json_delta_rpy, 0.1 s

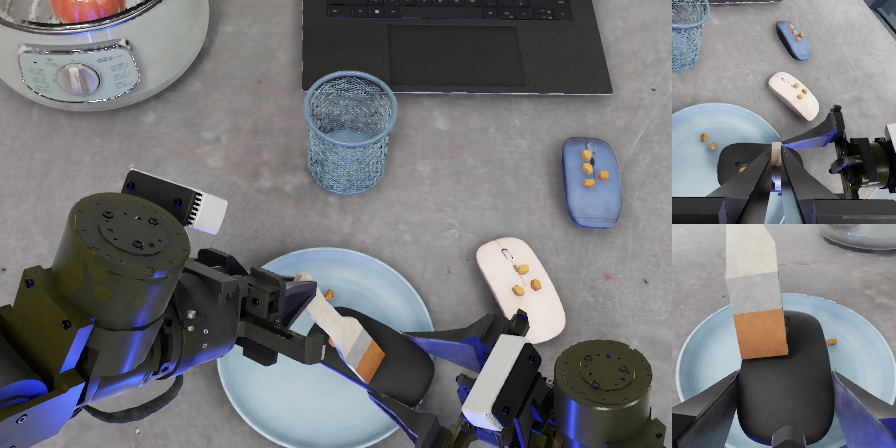R 252 -74 63, 49 79 -37, 85 -52 0, 56. L 261 6 195, 48 -67 -57, -53 -74 42, 4. Camera 5 3 727, 51 -4 -86, -1 -100 3

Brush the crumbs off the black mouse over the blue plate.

{"right": {"rotation": {"roll": -0.1, "pitch": 0.0, "yaw": -0.1}, "grip": 0.50}, "left": {"position": {"x": 3.7, "y": 6.1, "z": -0.7}, "rotation": {"roll": 0.0, "pitch": 0.1, "yaw": -0.2}, "grip": 0.00}}
